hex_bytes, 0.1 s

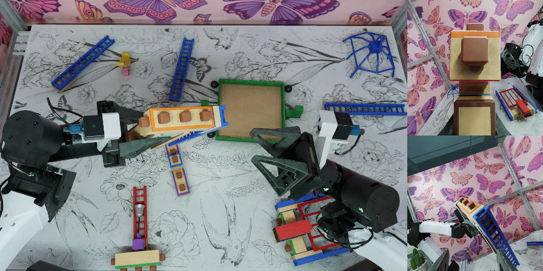R 85 514 205, -87 -43 23, 6 38 92, 54. L -68 509 236, 99 -9 12, 14 30 -95, 31. Camera 866, 0 92 40, 100 0 0

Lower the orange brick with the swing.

7FA8127F27F17FD80566A81B87587076F7D36C1FFF
